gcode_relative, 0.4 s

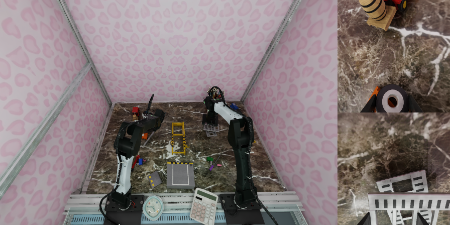R 467 -217 41, 7 -2 -100, -20 -98 0, 57. L 455 241 34, 39 53 -76, 47 -82 -32, 40. Camera -122 59 876, 65 1 -76, -1 -100 -2

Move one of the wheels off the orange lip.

T1 G91 G1 X0.4 Y0.1 Z0.5 A0.0 B0.0 C0.0 S44.4
T2 G91 G1 X0.2 Y0.1 Z0.3 A0.0 B0.0 C0.0 S26.8
